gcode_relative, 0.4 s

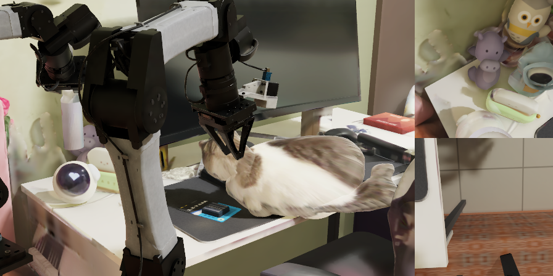R 248 -195 238, 23 -7 -97, -25 -97 1, 29. L 266 275 274, 55 54 -64, 71 -71 1, 32. Camera -550 -797 578, 73 61 -30, 64 -77 0

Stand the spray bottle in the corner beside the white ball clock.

T1 G91 G1 X0.0 Y0.0 Z0.0 A0.0 B0.0 C0.0 S29.5
T2 G91 G1 X9.5 Y46.2 Z-0.7 A0.2 B-0.2 C6.5 S21.3
